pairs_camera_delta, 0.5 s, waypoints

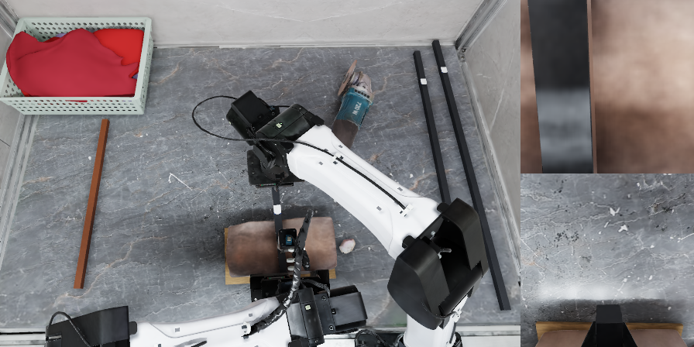R 28 5 724, -1 22 98, 100 -7 3, 14. L 53 208 696, -1 -5 100, 100 -7 1, 94. Camera 781, 0 -37 -93

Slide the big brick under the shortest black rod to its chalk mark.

R: position x=+0 y=+2 z=+6 rotation rx=-0.1 ry=+0.0 rz=+0.0 grip=-14 | L: position x=-8 y=-29 z=+4 rotation rx=+5.4 ry=-1.3 rz=-1.4
